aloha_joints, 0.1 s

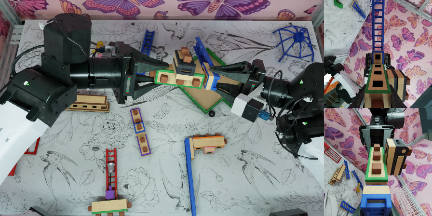R joints 9 70 48 28 -67 -51, 295 -103 355, 25 97 5, 53 -18 83, 31. L joints -29 83 86 -31 46 -98, 291 5 381, 19 -93 -32, 53 -18 83, 31. Camera 3 2 866, 40 0 -92, 0 -100 0
[-0.502, 1.441, 1.507, -0.546, 0.802, -1.714, 0.34, 0.150, 1.229, 0.833, 0.496, -1.162, -0.890, 0.34]

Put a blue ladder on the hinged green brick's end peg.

[-0.522, 1.448, 1.499, -0.531, 0.813, -1.722, 0.00, 0.169, 1.229, 0.838, 0.500, -1.166, -0.896, 0.00]
